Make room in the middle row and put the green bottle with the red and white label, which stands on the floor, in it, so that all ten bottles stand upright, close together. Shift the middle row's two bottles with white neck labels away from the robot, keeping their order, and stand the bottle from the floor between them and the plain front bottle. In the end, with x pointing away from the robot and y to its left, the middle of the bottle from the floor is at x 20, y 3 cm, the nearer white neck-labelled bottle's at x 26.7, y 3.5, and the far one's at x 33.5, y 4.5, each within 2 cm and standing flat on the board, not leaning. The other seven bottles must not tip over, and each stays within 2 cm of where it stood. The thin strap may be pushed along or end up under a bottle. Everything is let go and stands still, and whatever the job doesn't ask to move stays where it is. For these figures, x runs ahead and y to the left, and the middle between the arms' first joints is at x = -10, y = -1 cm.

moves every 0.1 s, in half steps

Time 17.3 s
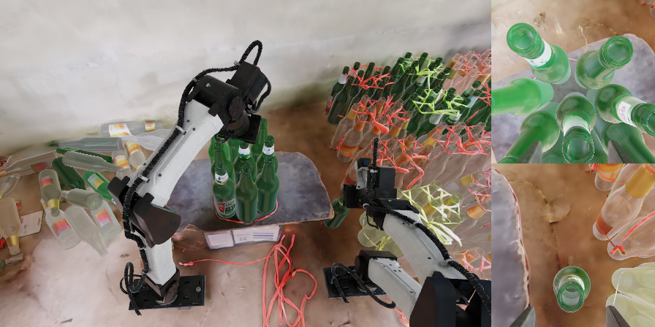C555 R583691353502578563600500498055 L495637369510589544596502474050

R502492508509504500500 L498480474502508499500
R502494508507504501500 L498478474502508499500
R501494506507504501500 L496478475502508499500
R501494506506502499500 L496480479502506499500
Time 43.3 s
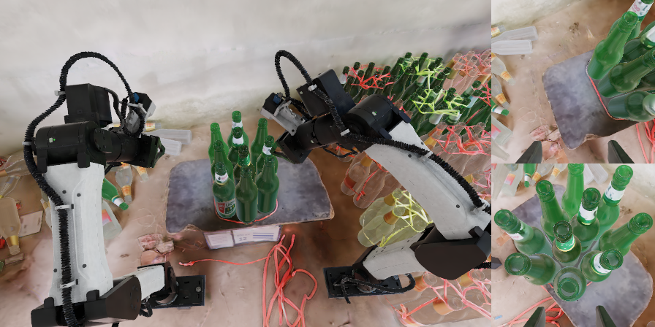C555 R517626350447577536557502582039 L441624348517579559596500472050

R537482497502516495500
R537482497502516495500
R535484498502516495500
R531486500500514496500
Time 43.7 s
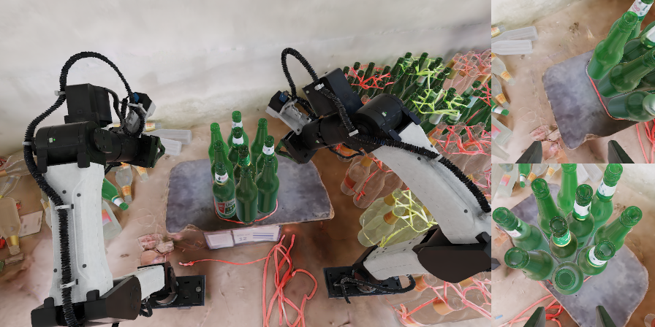C555 R519624349448577538560501580039 L441624348517579559596500472050

R526490503500512496500
R521492503500510496500
R517494503500510496500
R517494503502508495500
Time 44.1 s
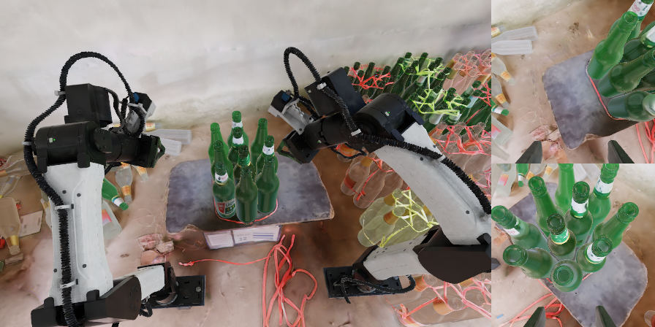C555 R521624349449577538561502579039 L441624348517579559596500472050

R515492504502508495500
R515492504503508496500
R513494503501506497500
R508502503
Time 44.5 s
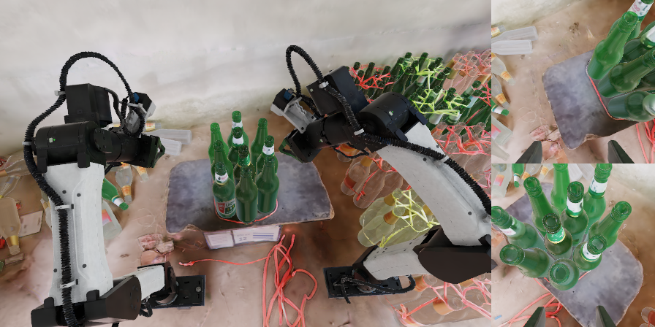C555 R522623349451577540563500577039 L441624348517579559596500472050

R505502502
hold
hold
hold
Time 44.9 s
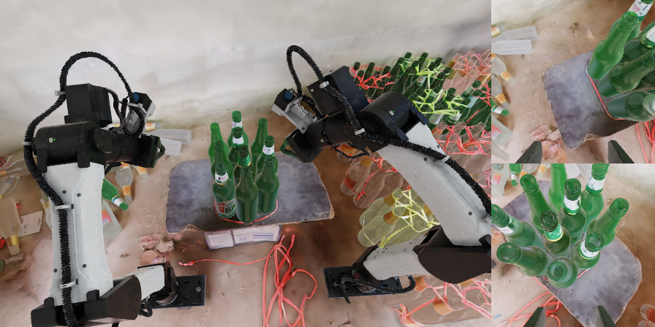C555 R523623349452578540564500577039 L441624348517579559596500472050

hold
hold
hold
hold
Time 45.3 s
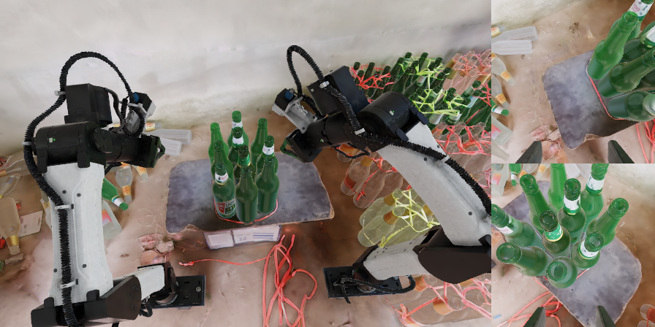C555 R523623349452578540564500577039 L441624348517579559596500472050

hold
hold
hold
hold
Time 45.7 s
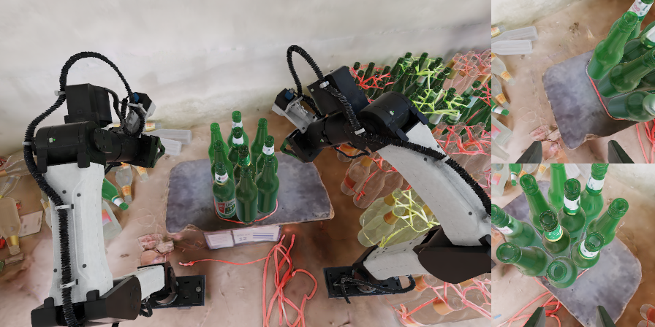C555 R523623349452578540564500577039 L441624348517579559596500472050

hold
hold
hold
hold
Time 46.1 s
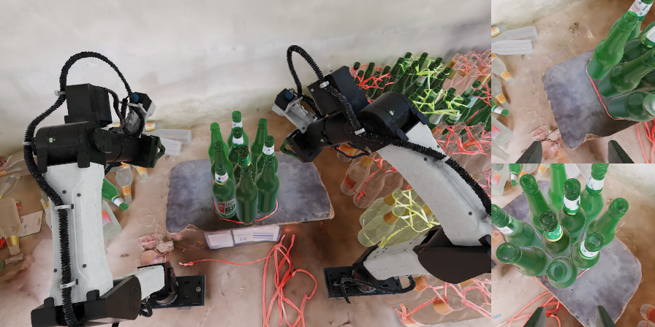C555 R523623349452578540564500577039 L441624348517579559596500472050

done
